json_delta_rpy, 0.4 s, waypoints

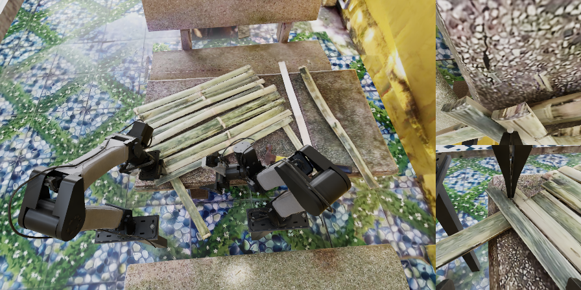R 162 -13 55, 12 91 -39, 99 -13 -1, 92. L 182 137 39, -5 -36 -93, 100 -9 -2, 1. Camera -135 -45 856, 46 -3 -89, -7 -100 0

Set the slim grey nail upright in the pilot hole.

{"right": {"position": {"x": -0.4, "y": 0.5, "z": 1.1}, "rotation": {"roll": 0.4, "pitch": 0.0, "yaw": -0.2}}, "left": {"position": {"x": -2.0, "y": 0.1, "z": 14.0}, "rotation": {"roll": -1.6, "pitch": -3.9, "yaw": 0.0}, "grip": 0.00}}
